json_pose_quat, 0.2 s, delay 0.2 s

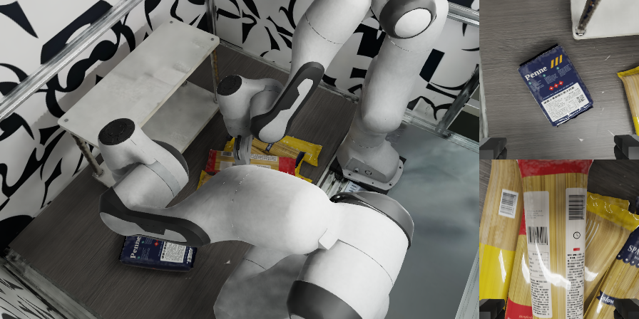R 280 -57 150, -16 -8 -98, 47 -88 -1, 78. L 326 306 317, -2 3 -100, -2 -100 -3, 78. Camera -109 516 1177, 32 -43 -84, -82 -57 -2
{"right": {"position": [0.280, -0.057, 0.150], "rotation": [0.019, 0.966, 0.241, -0.088], "gripper": 0.078}, "left": {"position": [0.326, 0.306, 0.317], "rotation": [0.014, -1.000, 0.008, 0.009], "gripper": 0.078}}

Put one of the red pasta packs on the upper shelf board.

{"right": {"position": [0.280, -0.054, 0.118], "rotation": [0.023, 0.965, 0.245, -0.086]}}
